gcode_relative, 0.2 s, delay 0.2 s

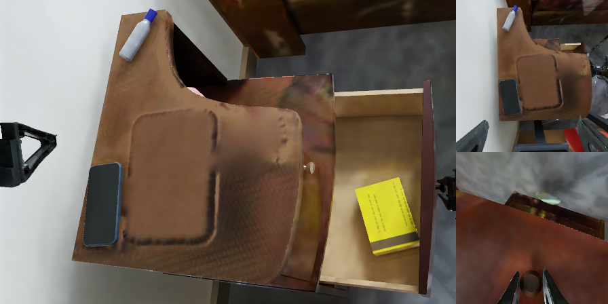R 402 -184 93, 27 58 -77, -92 -6 -38, 22. L 278 262 796, 47 -2 -88, -4 -100 1, 92. Camera 148 -200 1196, 26 41 -87, 12 -91 -39

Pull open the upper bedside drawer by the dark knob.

T1 G91 G1 X-0.4 Y0.2 Z0.0 A-0.1 B0.0 C0.2 S11.4
